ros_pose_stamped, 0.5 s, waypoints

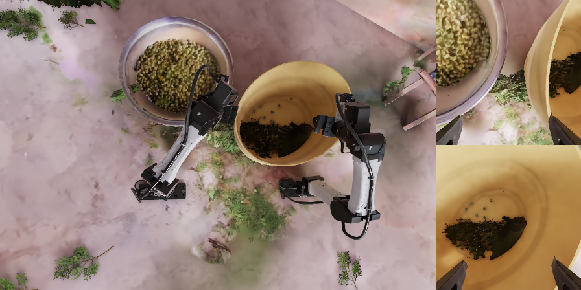R 236 -297 315, 47 -2 -88, -11 -99 -3, 91. L 286 92 302, 34 -27 -90, -31 -94 16, 92. Camera 5 202 1283, 15 -10 -98, -2 -99 10
right_pose: {position: {x: 0.2361, y: -0.2967, z: 0.3152}, orientation: {x: -0.969, y: 0.059, z: -0.240, w: 0.003}}
right_gripper: {position: 0.0911}
left_pose: {position: {x: 0.2859, y: 0.0919, z: 0.3016}, orientation: {x: 0.965, y: -0.138, z: 0.194, w: 0.113}}
left_gripper: {position: 0.0918}

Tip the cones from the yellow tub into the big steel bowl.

right_pose: {position: {x: 0.2471, y: -0.4072, z: 0.3091}, orientation: {x: -0.954, y: 0.185, z: -0.235, w: 0.013}}
right_gripper: {position: 0.0914}
left_pose: {position: {x: 0.2942, y: 0.0143, z: 0.3061}, orientation: {x: 0.955, y: -0.168, z: 0.194, w: 0.146}}
